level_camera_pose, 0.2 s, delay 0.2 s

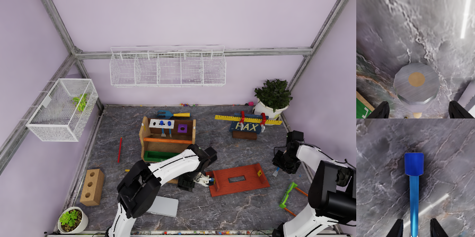R 490 852 385, 14 98 15, 76 -1 -64, 30. L 8 820 307, -26 96 5, -18 0 -98, 65. Camera 872, -1 77 64, 100 2 0
R623713346514598515576499436030 L502705327474596505482500402065

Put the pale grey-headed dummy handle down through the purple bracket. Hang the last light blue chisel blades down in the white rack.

R623714348514597518576501435030 L503710328475597505483501402066
